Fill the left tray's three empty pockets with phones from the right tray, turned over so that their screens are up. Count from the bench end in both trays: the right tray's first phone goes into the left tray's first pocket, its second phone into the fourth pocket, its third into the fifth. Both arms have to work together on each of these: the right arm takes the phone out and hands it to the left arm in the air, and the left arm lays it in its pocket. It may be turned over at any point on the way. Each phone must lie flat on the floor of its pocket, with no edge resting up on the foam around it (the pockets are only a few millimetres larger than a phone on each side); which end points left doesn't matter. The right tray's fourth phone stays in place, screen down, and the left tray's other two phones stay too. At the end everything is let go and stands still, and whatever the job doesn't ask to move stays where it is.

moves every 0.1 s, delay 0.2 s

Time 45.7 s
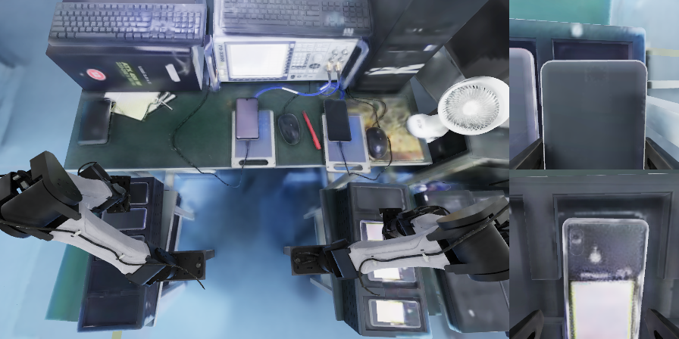C572 R620708261527596501497501400091 L377711294466592521500478598080

R494502498
R495502499
R497501500
R498501501
hold
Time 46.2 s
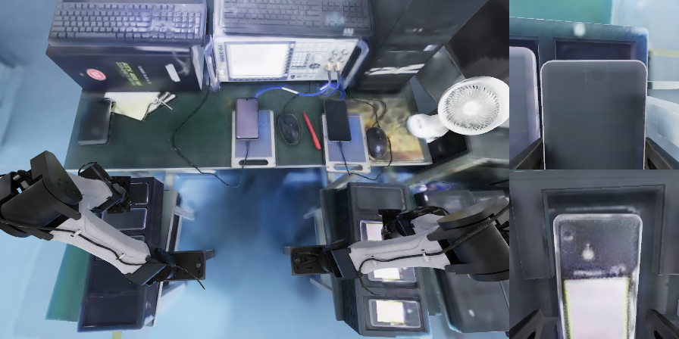C572 R619709259526597499496500400091 L377712294466592520499478598080

hold
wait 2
R500503499 L497504502498500500490
R499506499 L494507505
R499508499 L492509506497499499490
R501505500 L495506502497499499490
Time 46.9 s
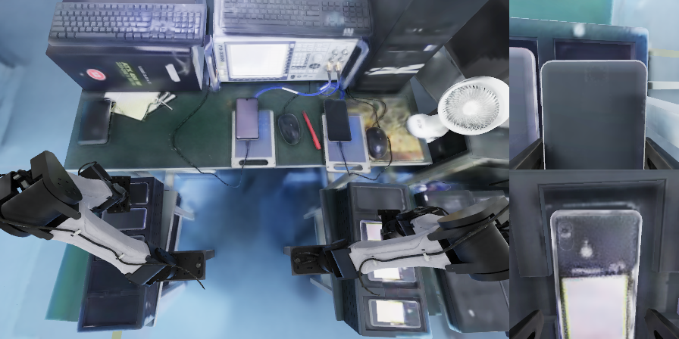C572 R618709259524597498496500400091 L376712295465592520499478598080

R504501501501499497500 L497504500497499499490
R506499502502499496500 L498503499497499499490
R505499502502499497500 L497504500496499498490
R504499502501499497500 L495504502496499498490
R503499501 L495504502496498498490
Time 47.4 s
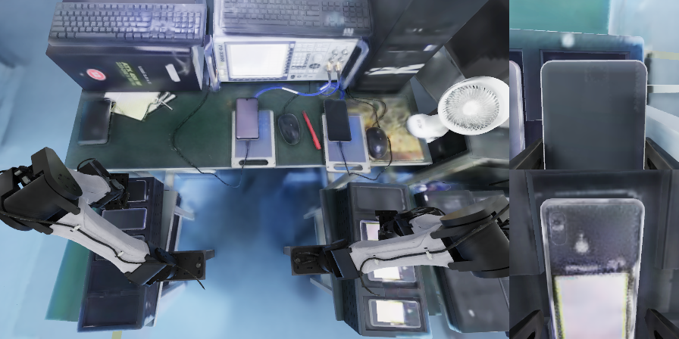C572 R617711259523597498496499400091 L373714297465592519499480598080

R502499501 L498503499497499499490
L502503495497499498490
L504503493497499498490
L504503494497499498490
L503503495
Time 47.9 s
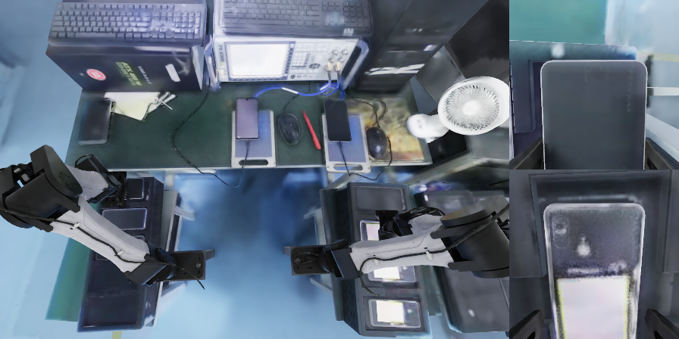C572 R618711259524597499495500400091 L371714299465592517498481598080

L503502496
L502502497
L501501498
hold
hold
